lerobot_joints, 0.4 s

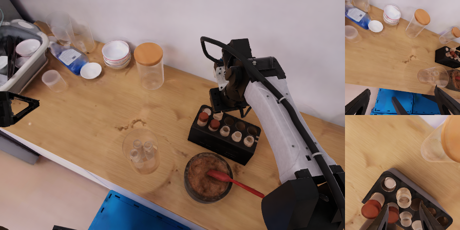R joints 18 124 118 -68 1 -4, 461 -76 146, 27 9 -96, 38 -93 2, 43. L joints 50 89 102 -87 43 40, 278 385 310, 65 -27 -71, -5 -95 31, 92. Camera 102 9 703, 47 9 -88, 19 -98 0
{"right_j1.pos": 18.4, "right_j2.pos": 124.2, "right_j3.pos": 118.5, "right_j4.pos": -68.1, "right_j5.pos": 0.6, "right_j6.pos": -3.8, "right_grip.pos": 47, "left_j1.pos": 49.7, "left_j2.pos": 88.9, "left_j3.pos": 101.7, "left_j4.pos": -86.6, "left_j5.pos": 42.8, "left_j6.pos": 40.0, "left_grip.pos": 100}

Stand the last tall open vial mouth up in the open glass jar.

{"right_j1.pos": 17.8, "right_j2.pos": 125.3, "right_j3.pos": 115.1, "right_j4.pos": -65.7, "right_j5.pos": -0.5, "right_j6.pos": -4.6, "right_grip.pos": 48, "left_j1.pos": 49.7, "left_j2.pos": 88.9, "left_j3.pos": 101.7, "left_j4.pos": -86.6, "left_j5.pos": 42.8, "left_j6.pos": 40.0, "left_grip.pos": 100}
